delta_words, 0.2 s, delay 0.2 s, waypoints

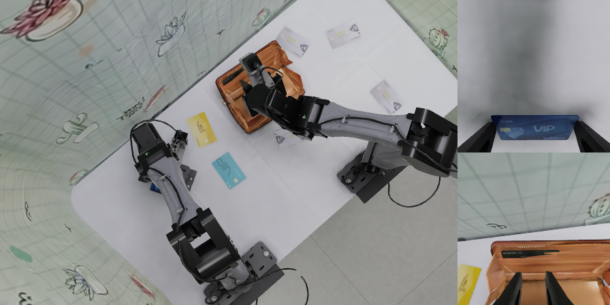R 42 1164 282, -46 65 60, 83 7 56, 27. L -161 1266 41, -4 99 -16, 95 -1 -31, 85. Camera 1280, 0 100 9, 100 0 0

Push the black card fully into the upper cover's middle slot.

R left 36 up 4 away 36 tipnear 1 ccw 1 close 1 L right 1 tipaway 1 tipleft 1 close 6
